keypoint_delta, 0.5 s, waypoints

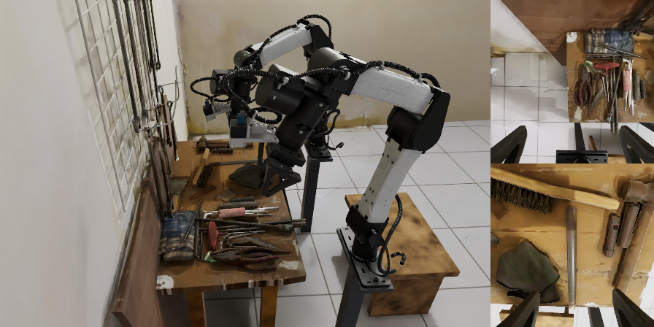R -36 619 1107, -16 99 -4, -14 2 99, 73. L 40 441 610, -45 89 -3, -8 0 100, 94. Camera 737, 0 56 83, 100 0 0

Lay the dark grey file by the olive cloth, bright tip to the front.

R509485501488499497488498506 L500500500
